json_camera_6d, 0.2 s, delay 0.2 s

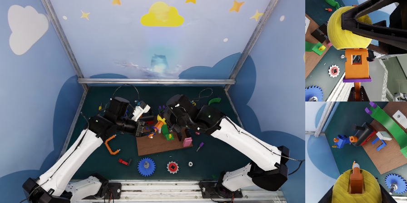R 55 75 682, -44 5 90, 63 73 27, 56. L -5 130 649, 87 28 42, 44 -4 -90, 8. Camera 879, 2 -64 -77
{"right": {"position": [0.055, 0.075, 0.682], "rotation": [0.640, -0.684, 0.350, 0.631, 0.728, 0.268], "gripper": 0.056}, "left": {"position": [-0.005, 0.130, 0.649], "rotation": [0.234, -0.959, 0.157, 0.443, -0.039, -0.896], "gripper": 0.008}}

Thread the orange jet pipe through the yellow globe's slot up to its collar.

{"right": {"position": [0.055, 0.075, 0.682], "rotation": [0.640, -0.684, 0.350, 0.631, 0.728, 0.269], "gripper": 0.043}, "left": {"position": [-0.004, 0.130, 0.647], "rotation": [0.234, -0.956, 0.179, 0.453, -0.056, -0.890], "gripper": 0.000}}
